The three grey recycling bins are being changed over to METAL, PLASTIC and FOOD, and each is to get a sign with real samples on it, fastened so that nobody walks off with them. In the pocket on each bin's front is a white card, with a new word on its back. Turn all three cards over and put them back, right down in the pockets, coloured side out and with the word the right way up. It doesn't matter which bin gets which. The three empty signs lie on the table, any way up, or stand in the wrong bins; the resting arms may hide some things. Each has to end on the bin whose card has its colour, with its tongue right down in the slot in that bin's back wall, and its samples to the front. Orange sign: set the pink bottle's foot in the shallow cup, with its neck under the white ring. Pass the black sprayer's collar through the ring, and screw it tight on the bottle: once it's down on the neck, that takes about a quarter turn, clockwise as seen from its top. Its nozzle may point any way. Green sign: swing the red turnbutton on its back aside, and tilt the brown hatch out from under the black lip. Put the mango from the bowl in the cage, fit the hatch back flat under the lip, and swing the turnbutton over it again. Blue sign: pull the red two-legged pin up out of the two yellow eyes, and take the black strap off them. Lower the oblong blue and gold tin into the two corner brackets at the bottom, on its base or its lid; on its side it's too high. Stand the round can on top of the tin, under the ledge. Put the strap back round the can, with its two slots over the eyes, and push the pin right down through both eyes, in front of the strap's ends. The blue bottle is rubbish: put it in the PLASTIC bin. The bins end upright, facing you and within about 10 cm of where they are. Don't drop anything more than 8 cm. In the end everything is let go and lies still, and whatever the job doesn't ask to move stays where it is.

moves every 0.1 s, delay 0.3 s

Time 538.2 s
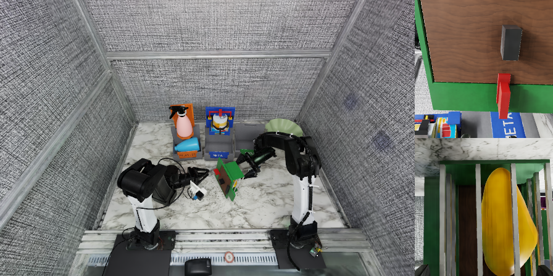C549 R539694364416539463538495408079 L505691357590514540488599492028

R495491500502502503500
R497490500502502503500
R497489501503501503500
R497489501503501503500
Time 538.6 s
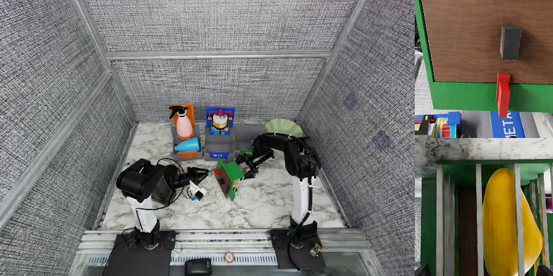C549 R537695363416539463538495408079 L505691357591514540488599492028

R497489501502501503500
R497491500502501502500
R498495500
R499498499
